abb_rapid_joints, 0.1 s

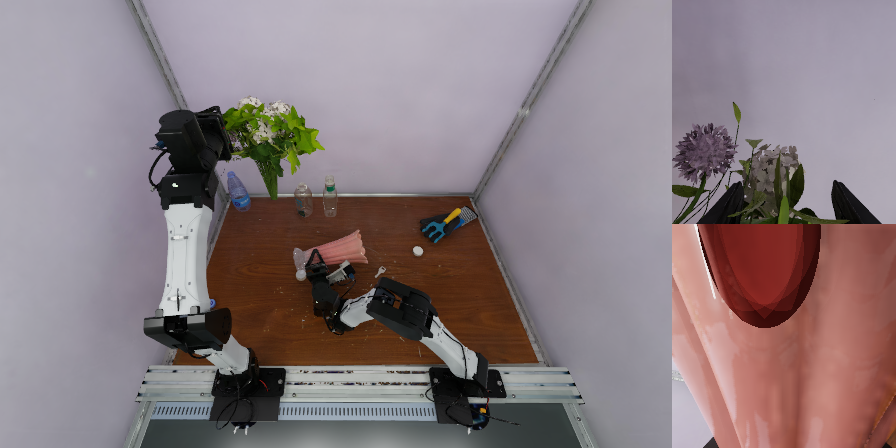R joints 67 138 74 66 59 74, 355 121 114, 99 11 2, 4 -25 -97, 68. L joints 6 93 119 -27 3 -90, 465 342 553, 100 5 -2, 1 0 100, 53. Camera -128 61 891, 63 0 -78, 0 -100 0
T_ROB_R: MoveAbsJ [67.3,137.6,73.6,66.3,58.9,74.2], vmax, fine, tool0;
T_ROB_R: g_MoveTo 68.3;
T_ROB_L: MoveAbsJ [5.6,92.6,119.0,-27.4,2.6,-90.3], vmax, fine, tool0;
T_ROB_L: g_MoveTo 53.0;

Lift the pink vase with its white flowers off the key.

T_ROB_R: MoveAbsJ [64.6,141.8,77.1,69.1,53.2,58.1], vmax, fine, tool0;
T_ROB_R: g_MoveTo 27.3;
T_ROB_L: g_MoveTo 13.7;
